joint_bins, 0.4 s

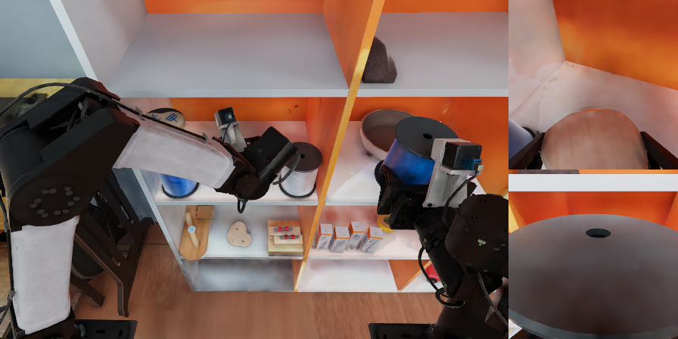R joints 49 11 13 -14 48 9, 217 -253 496, 99 0 -13, 0 -100 -1, 75. L joints -51 118 69 -8 -63 -54, 387 65 378, 85 36 -37, 39 -92 0, 87. Camera -93 -10 862, 65 2 -76, 1 -100 -1

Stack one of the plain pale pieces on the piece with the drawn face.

128 128 128 128 128 128 92 102 110 114 100 122 103 124
